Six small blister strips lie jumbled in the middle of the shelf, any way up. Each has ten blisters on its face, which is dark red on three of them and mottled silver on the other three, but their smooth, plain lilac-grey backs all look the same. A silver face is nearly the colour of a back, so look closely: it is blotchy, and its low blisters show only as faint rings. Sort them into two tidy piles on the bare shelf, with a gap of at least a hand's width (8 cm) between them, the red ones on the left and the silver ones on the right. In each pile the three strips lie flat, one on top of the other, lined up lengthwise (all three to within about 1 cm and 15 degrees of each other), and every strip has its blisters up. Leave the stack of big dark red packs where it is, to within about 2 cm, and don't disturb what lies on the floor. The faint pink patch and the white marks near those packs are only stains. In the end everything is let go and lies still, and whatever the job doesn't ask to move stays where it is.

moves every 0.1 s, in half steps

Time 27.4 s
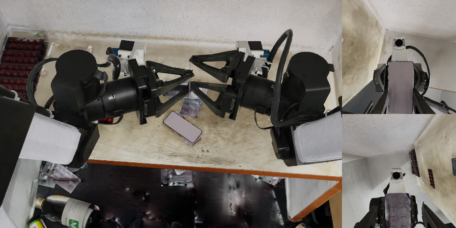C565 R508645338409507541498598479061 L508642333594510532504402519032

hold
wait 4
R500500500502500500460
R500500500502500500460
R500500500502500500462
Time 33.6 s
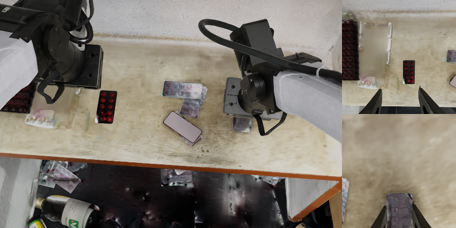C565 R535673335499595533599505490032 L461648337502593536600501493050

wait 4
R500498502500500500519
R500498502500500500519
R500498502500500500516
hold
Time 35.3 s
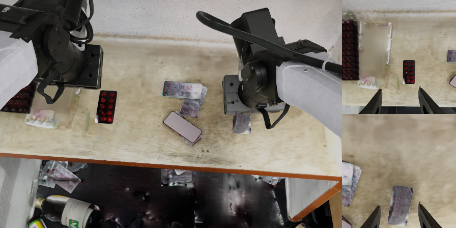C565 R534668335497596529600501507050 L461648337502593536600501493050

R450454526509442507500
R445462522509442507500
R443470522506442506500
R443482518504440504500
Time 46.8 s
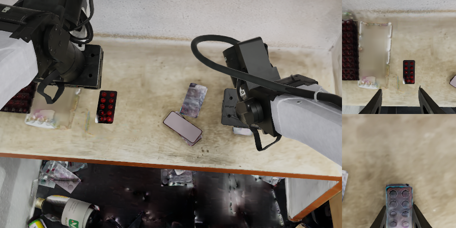C565 R536672332504591541599501490034 L461648337502593536600501493050

R496494506
R496494506
R496494504
R498494504
R498494504
R498494506
R498494504
R498496502
hold
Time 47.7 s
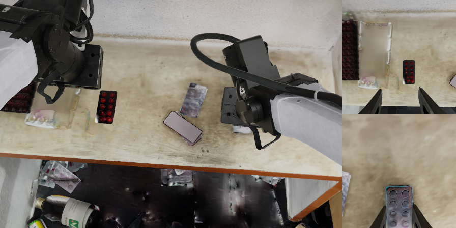C565 R535672333504591542599501490034 L461648337502593536600501493050

hold
R500500500500500500517
R500500500500500500517
R500500500500500500515
hold
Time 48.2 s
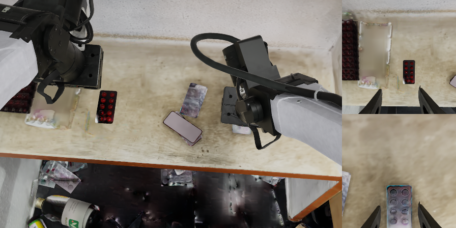C565 R535672333504591542599501490050 L461648337502593536600501493050

hold
hold
R500480500
R500460498
R470442504496508502500
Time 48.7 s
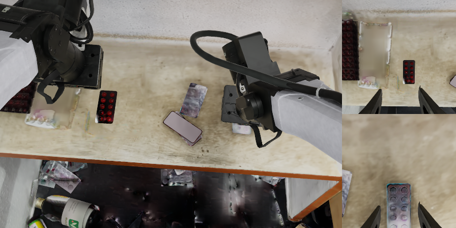C565 R535669332504592539599500490050 L461648337502593536600501492050

R439430514496518504500
R417450524500524506500
R423490521498528504500
R442524508490528499500
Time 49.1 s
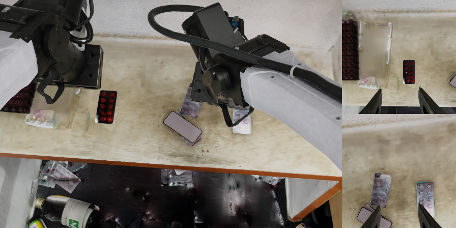C565 R521660336504592539598503483050 L461648337502593536600501492050

R468526502490524497500
R478526506494520498500
R484528505496518498500
R484534501494514496500
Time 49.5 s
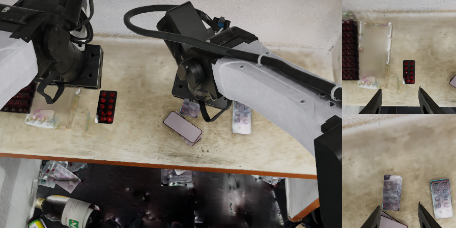C565 R515662338506593537597504474050 L461648337502593536600501492050

R488534497494512496500
R492530499494510496500
R494526498496510496500
R494524498496508494500
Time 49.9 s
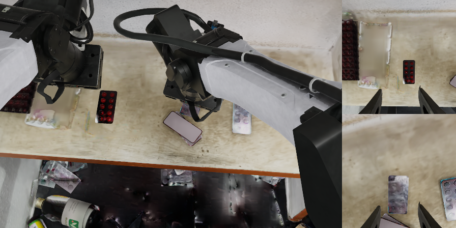C565 R512665338507593536595504470050 L461648337502593536600501492050

R496526496494508494500
R496526496494508494500
R500524496494506494500
R504520494496504494500
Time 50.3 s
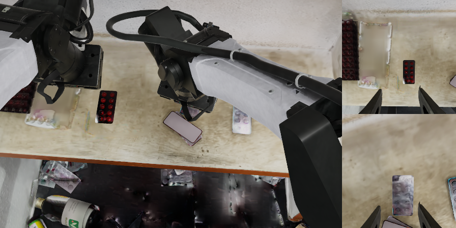C565 R510667339508594534594504467050 L461648337502593536600501492050

R508516493496502494500
R510516493496502494500
R510516495496502494500
R510516493496502494500
R508514495496500494500
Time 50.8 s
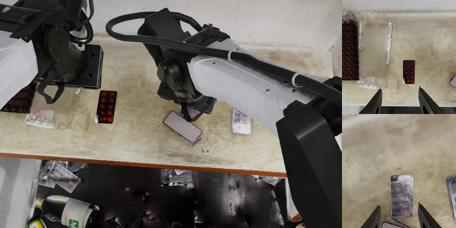C565 R510668338509594533594502467050 L461648337502593536600501492050

R506508496
R504504498
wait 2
R500510500
R500516500500500500500
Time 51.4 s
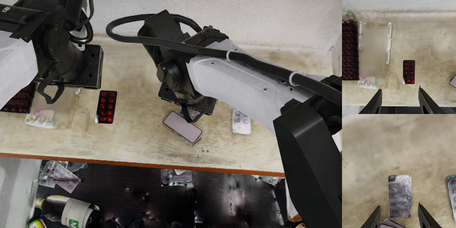C565 R511669338511594533594501466050 L461648337502593536600501492050

R500520500
R502524500
R504526496
R505530492498502498500
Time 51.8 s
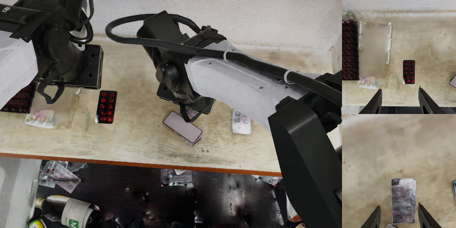C565 R510670339510593534594502466050 L461648337502593536600501492050

R509530489
R509526487
R509520487
R507518487
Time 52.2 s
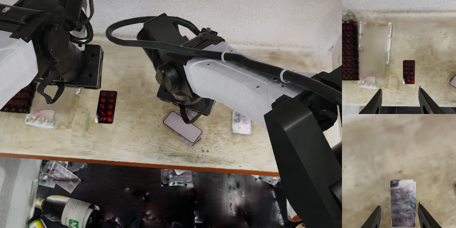C565 R510672339511594534594502466050 L461648337502593536600501492050

R507518487
R505512492
R504506496
R500504498
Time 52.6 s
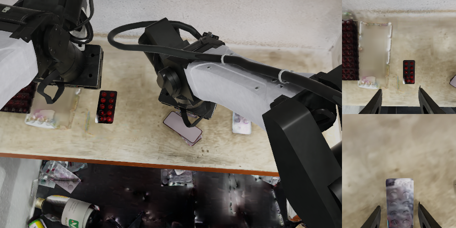C565 R511673338511594533594501466050 L461648337502593536600501492050

R502504498
R500504496
R500504496
R500502496
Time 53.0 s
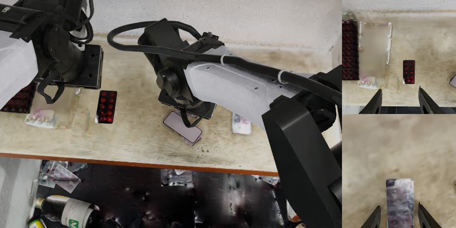C565 R511673338512594533594501466050 L461648337502593536600501492050

R500502498
R500502498
R500504496
R500502496
R500502496
R500502498500500500460
R500502498500500500460
R502502496498500500467
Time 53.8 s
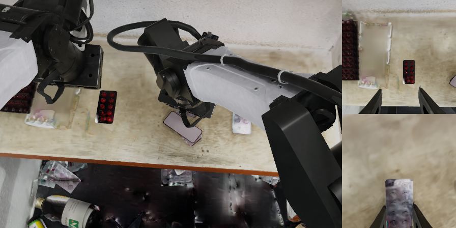C565 R511673339511593534594501465034 L461648337502593536600501492050

R502502496498500500467
R502502496498500500467
R502502496
R502502496
R502502496
R502502496
R502502496
R502502496
R502502496
R502502496
R502484496
R504466496
R506440500
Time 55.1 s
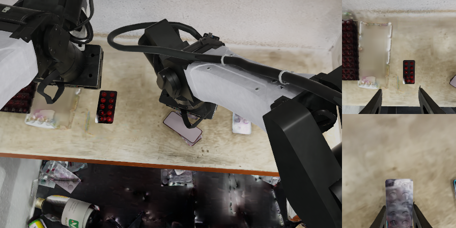C565 R511673338512594533594500465034 L461648337502593536600501492050

R506416506
R521408511509492507490
R537402515515484511490
R547410515515482509490
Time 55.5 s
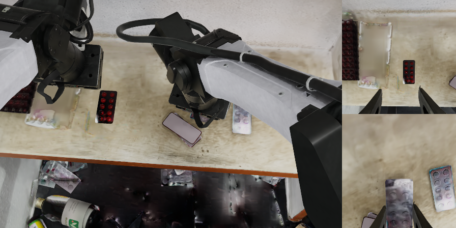C565 R517666333512595528595497468034 L461648337502593536600501492050

R560438504510478505490
R566462495508472503490
R564470496508474503490
R550478501508474503490
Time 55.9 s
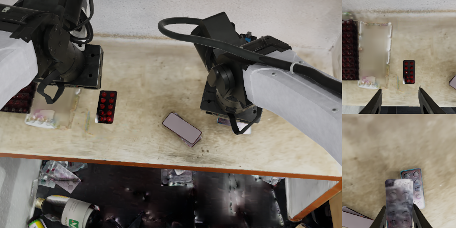C565 R529665330509596527597498475034 L461648337502593536600501492050

R535488508510474503490
R529496508508476501490
R525494508508478501490
R517484515510482503490
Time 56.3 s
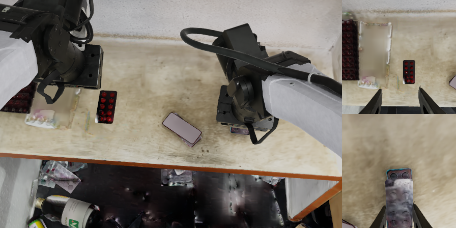C565 R534670327506596526599498484034 L461648337502593536600501492050

R509480519512486503490
R502478522514490503490
R500480522514494503490
R501486520512496503490
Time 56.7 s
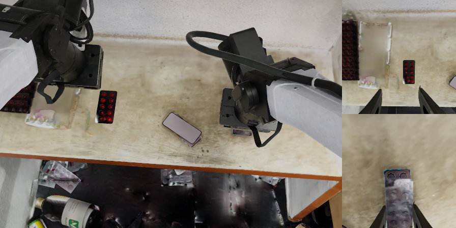C565 R535671328505596528599499488034 L461648337502593536600501492050

R501492518510496501490
R503496516506496502490
R505496512
R505494510
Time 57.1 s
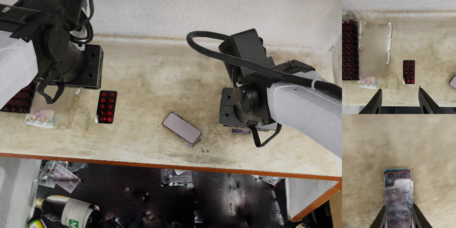C565 R534671329504595531599500488034 L461648337502593536600501492050

R505494510
R505494510
R505494510
R505494510
R503494508
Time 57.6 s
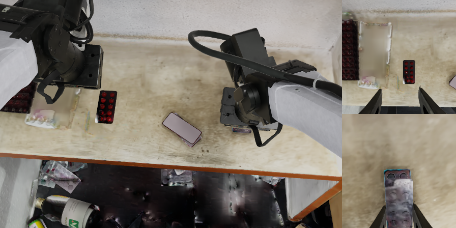C565 R535671329503595531599500489034 L461648337502593536600501492050

R502494506
R500494506
R500494506
R500494506
